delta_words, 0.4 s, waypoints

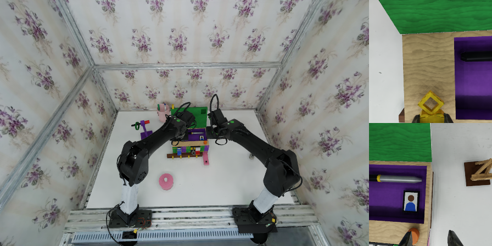R 158 711 512, -11 86 51, 99 7 10, 40. L -36 746 510, -8 91 40, 100 6 7, 23. Camera 884, 0 77 64, 100 0 0

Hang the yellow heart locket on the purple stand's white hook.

R left 39 down 17 away 21 tipnear 9 cw 2 tipright 2 open 1 L left 49 up 30 away 9 tipaway 19 ccw 1 close 23
